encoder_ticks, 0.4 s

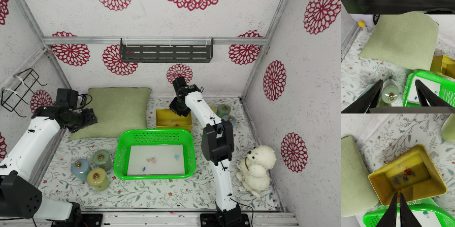R joints 20 129 123 -62 -3 51, 493 -118 155, 37 16 -92, -45 -83 -33, 6. L joints -2 84 80 -55 0 -26, 362 292 234, 55 -2 -84, 33 -91 24, 70. Camera -143 -77 861, 67 0 -75, 0 -100 1
2275,3512,3453,1343,2016,2633,6,2023,3000,2959,1424,2045,1753,70

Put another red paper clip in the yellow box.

2272,3543,3454,1384,2031,2639,21,2023,3000,2959,1424,2045,1753,70
